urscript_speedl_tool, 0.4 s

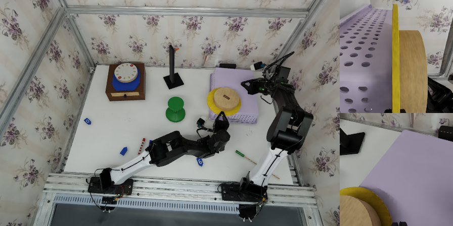R 375 795 636, -55 54 64, 83 30 47, 0. L 258 862 493, 23 0 97, 1 -100 0, 5. Camera 950, -1 86 50, 100 1 0

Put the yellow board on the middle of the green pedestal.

speedl(in_tool([0.000, 0.000, 0.000, 0.00, 0.00, 0.00]), a=5) # right
rq_move(255) # right
speedl(in_tool([0.003, 0.070, -0.001, 0.03, 0.00, 0.04]), a=5) # left
rq_move(255) # left
